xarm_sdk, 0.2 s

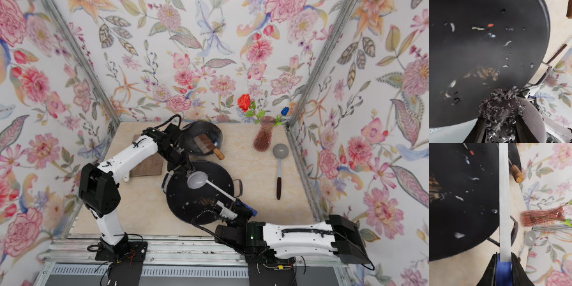R 170 -171 119, 92 4 -39, 37 -40 84, 18. L 291 39 167, -15 -56 -81, 32 -81 50, 30. Camera -124 -72 875, 64 0 -77, 1 -100 1
right.set_servo_cartesian([169.7, -170.8, 118.6, 114.7, -22.4, 82.6])
right.set_gripper_position(163)
left.set_servo_cartesian([290.8, 39.4, 166.8, 148.6, 17.6, 11.2])
left.set_gripper_position(274)

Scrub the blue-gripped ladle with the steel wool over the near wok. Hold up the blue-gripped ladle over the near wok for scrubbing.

right.set_servo_cartesian([168.9, -166.4, 115.6, 115.6, -24.1, 82.6])
right.set_gripper_position(0)
left.set_servo_cartesian([298.4, 13.6, 157.2, 148.0, 17.8, 11.0])
left.set_gripper_position(0)
